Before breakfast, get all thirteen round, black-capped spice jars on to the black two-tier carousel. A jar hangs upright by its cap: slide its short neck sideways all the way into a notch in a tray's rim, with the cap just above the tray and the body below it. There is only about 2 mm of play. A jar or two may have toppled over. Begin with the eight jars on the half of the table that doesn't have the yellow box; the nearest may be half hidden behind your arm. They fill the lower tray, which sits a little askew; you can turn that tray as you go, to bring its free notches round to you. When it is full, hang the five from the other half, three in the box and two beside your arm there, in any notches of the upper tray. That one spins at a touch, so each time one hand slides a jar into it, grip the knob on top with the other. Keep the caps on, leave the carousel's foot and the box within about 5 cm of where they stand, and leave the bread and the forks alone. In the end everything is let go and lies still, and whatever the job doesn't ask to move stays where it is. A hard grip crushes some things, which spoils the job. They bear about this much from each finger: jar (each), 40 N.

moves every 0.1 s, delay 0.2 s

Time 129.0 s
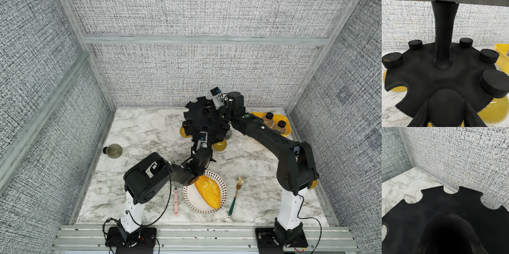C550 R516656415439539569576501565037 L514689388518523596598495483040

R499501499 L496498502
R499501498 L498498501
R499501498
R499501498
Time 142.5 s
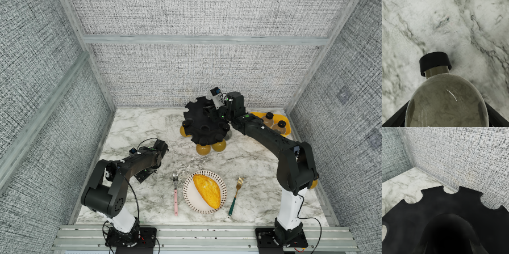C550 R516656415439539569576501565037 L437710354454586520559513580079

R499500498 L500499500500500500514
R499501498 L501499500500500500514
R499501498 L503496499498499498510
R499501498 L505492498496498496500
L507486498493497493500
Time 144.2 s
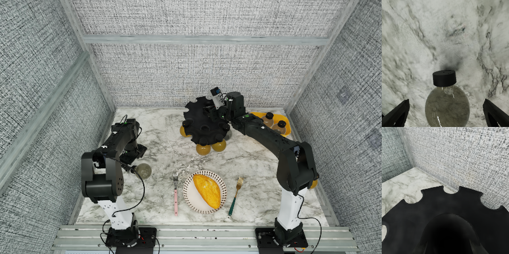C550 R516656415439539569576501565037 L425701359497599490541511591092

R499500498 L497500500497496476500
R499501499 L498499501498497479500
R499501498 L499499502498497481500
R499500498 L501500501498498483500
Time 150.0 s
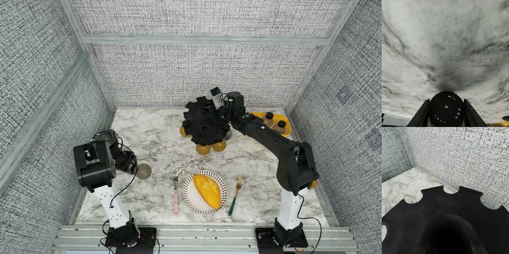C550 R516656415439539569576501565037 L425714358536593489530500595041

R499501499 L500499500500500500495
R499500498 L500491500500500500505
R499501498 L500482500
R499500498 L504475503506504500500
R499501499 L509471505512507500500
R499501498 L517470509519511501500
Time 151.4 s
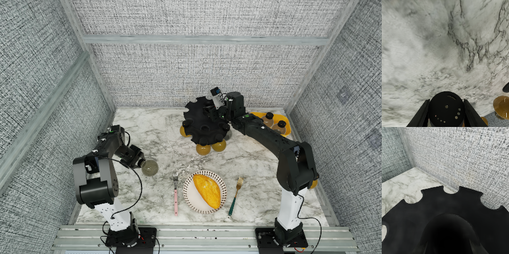C550 R516656415439539569576501565037 L438703363536592514553468579041

R499501499 L518484525532518502500
R499500498 L519483525532518503500
R499501499 L519482525533518503500
R499501499 L519480525533518503500
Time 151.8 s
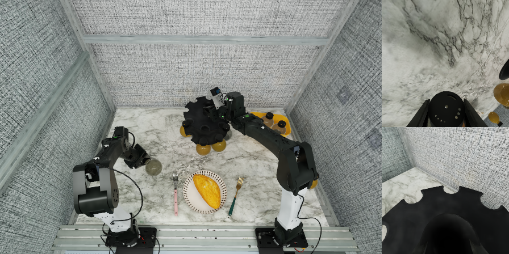C550 R516656415439539569576501565037 L443702366539588528564453561041

R499501498 L519478526534518503500
R499500498 L519477526535518504500
R499501499 L520476525535518504500
R499501499 L520474525536518504500
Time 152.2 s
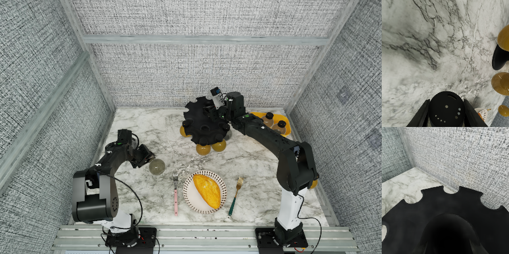C550 R516656415439539569576501565037 L449700369543581540572443539041

R499501498 L520473525536518504500
R499501498 L520472524537518504500
R499501498 L521470524537518504500
R499501499 L521469523538518504500
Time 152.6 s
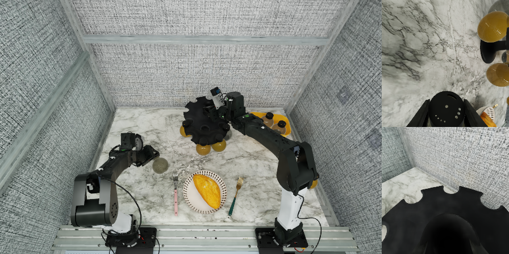C550 R516656415439539569576501565037 L455699373549571551578438511041

R499500499 L522467523539518504500
R499500498 L523467522539518504500
R499501499 L524468521539518504500
R499501499 L524470521539518504500
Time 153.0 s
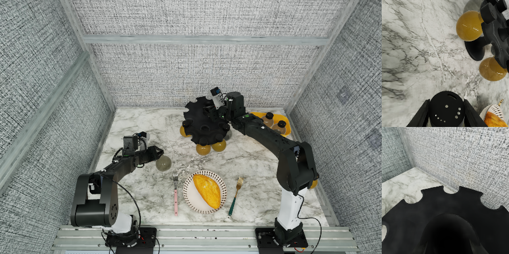C550 R516656415439539569576501565037 L460697375555560559579440488041

L525473520538517504500
R499501498 L525474518538517504500
R499500498 L526472518539516504500
R499501498 L527472517540516504500
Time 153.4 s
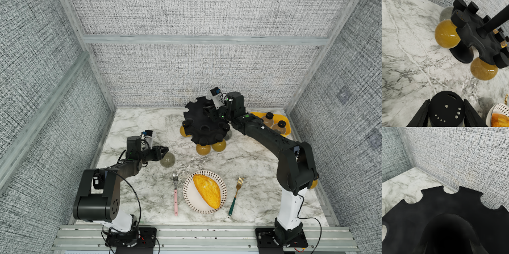C550 R516656415439539569576501565037 L467695380563545563576449459041

R499500499 L528473517541516504500
L529474516541515504500
R499500498 L529474516542515503500
R499501499 L529473517541514503500
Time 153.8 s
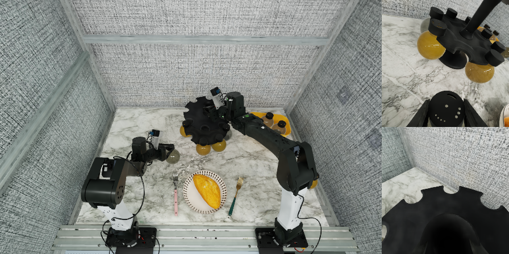C550 R516656415439539569576501565037 L475696384572531563570464438041

L526475517537511503500
R499500498 L522477514533509503500
R499501498 L518478511525505502500
R499500499 L515478510519503501500
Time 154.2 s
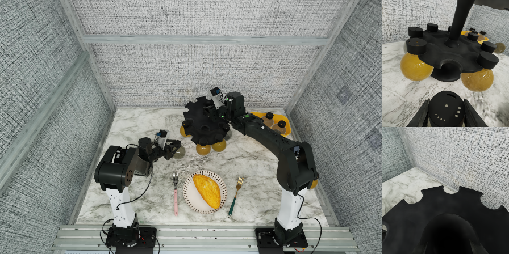C550 R516656415439539569576501565037 L482695389578518560563480425041

L512479509515502501500
L510479509514500500500
R499501499 L508480510513499500500
R499500499 L508482510512499500500
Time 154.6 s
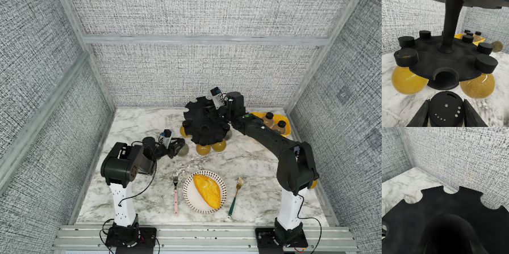C550 R516656415439539569576501565037 L486694390580515558560486421041

R499501498 L508481510512499500500
R499501498 L506482509511499500500
R499501498 L503483507510498500500
R499501498 L501484506510498500500
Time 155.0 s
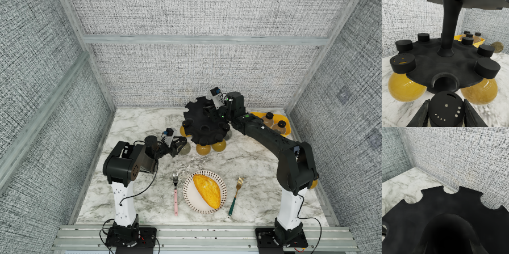C550 R516656415439539569576501565037 L489693392580514558560487421041

R499501499 L501485505509498500500
R499501499 L501485504510499500500
R499501499 L501485504510499500500
R499501498 L501485504509499499500
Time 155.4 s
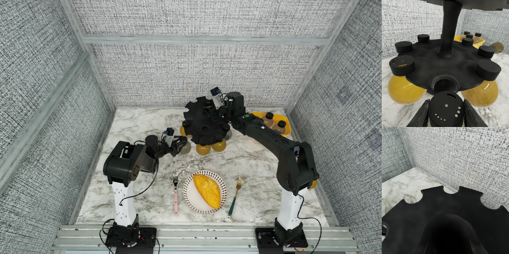C550 R516656415439539569576501565037 L489693392580514559560488421041

R499500498 L501486503508499499500
R499500499 L500489502506500499500
R499501499 L500494501504500500500
R499500499 L499497501
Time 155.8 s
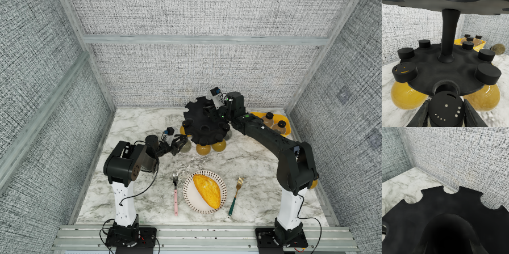C550 R516656415439539569576501565037 L489690393580509560560493421041

R499501498
R499500498
R499500499
hold
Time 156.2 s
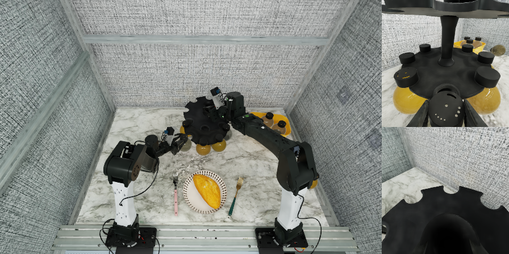C550 R516656415439539569576501565037 L489689393580508560560495420041

L504501503
R499500498 L508501506
R499501498 L511502508
L513505507
R499501498 L509505505
R499500499 L508504505
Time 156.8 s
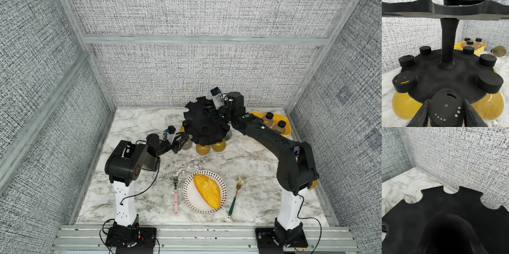C550 R516656415439539569576501565037 L492689395580508560560496420041

L507503505
R499501499 L508503505
L508502505
R499501498 L509500505
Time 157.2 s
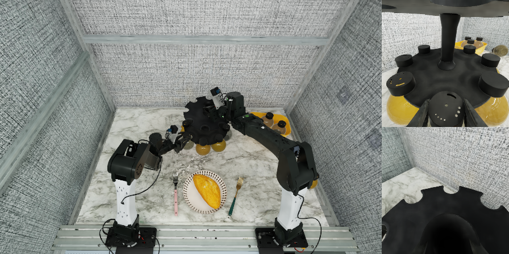C550 R516656415439539569576501565037 L494690397580509560560495420041

R499501498 L508500505
R499500498 L505500503
R499500499 L503500502
hold
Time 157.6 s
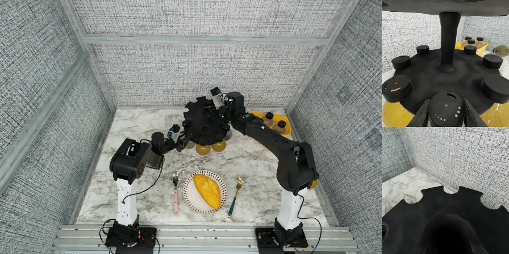C550 R516656415439539569576501565037 L496690398580509560560495420041

R499501499
hold
R499501498
R499501498
R499501499
R499500499
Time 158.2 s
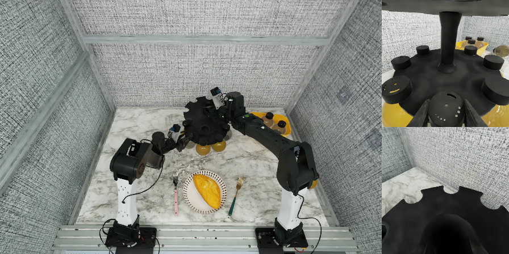C550 R516656415439539569576501565037 L496690398580509560560495420041

R499501498
R499500498500499500531 L500501500499501499527
R499500498500499500531 L500500499499501499527
R504491496501501502519 L494498495499501500517
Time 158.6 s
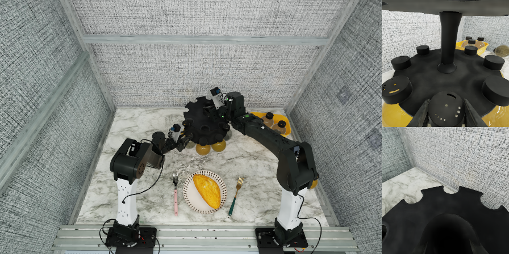C550 R515660414439543567575501567058 L496690399580509560560495421058

R511472498505504505500 L488498490498502502500
R523470489505508505500 L483485489498504503500
R534467482505511505500 L480470488498506505500
R531467487505511505500 L484468491500505504500
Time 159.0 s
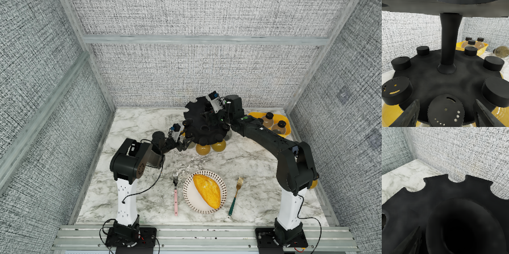C550 R517662409440545566574502567067 L494689398580511559560493420067

R533467490506513505500 L488465491499507506500
R539468493507516505500 L491468493497509507500
R547468488507519506500 L489465494495510509500
R539468495507516506500 L490472494496508507500
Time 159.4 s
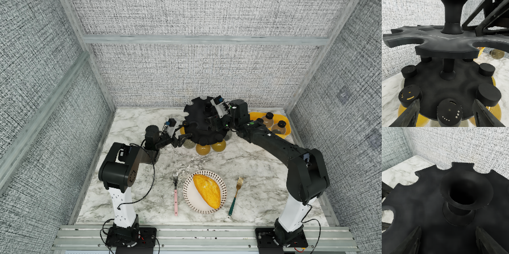C550 R524662402445547569578501562067 L491676398582514555556496417067

R539470496508517506500 L492472493495509507500
R541472495508519506500 L495475492493510508500
R548473488508521506500 L494468494493510509500
R539474493507518506500 L494471491495508507500
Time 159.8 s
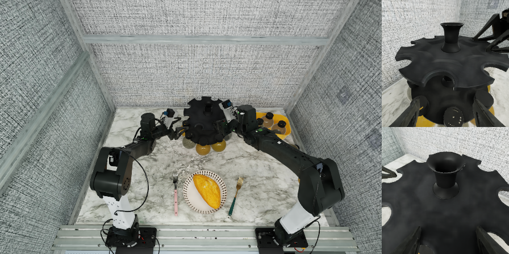C550 R533662396453547575584500554067 L489666401584520550551498414067

R540475494508519506500 L505476494495509507500
R542475493508521506500 L516484498493509507500
R548471488510523507500 L525483507493510508500
R538460496513520508500 L521497503493508507500
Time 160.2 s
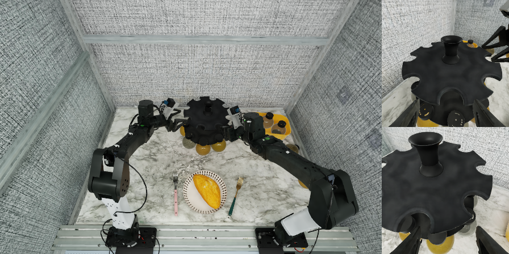C550 R542667390462551577590499544067 L489655403585525546548501412067

R538459496514521509500 L524511502491508507500
R540465494513522508500 L524518504490506507500
R545471489512524508500 L529512511492506507500
R547469488513525508500 L529510510494505507500
